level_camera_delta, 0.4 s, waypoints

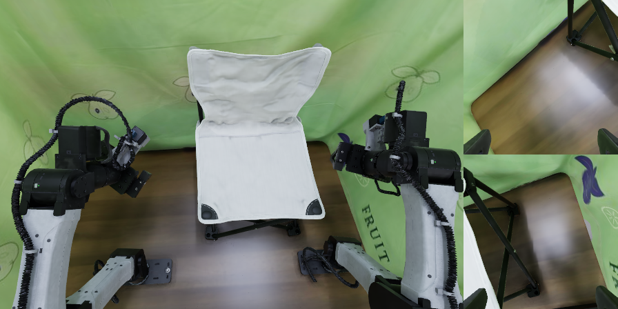R 319 571 316, -7 86 50, 97 18 -17, 94. L -252 565 301, 16 80 58, 81 23 -54, 94. Camera 866, 1 86 51, 100 -1 0

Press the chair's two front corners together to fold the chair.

R459520435506526540500 L578512441547585524500
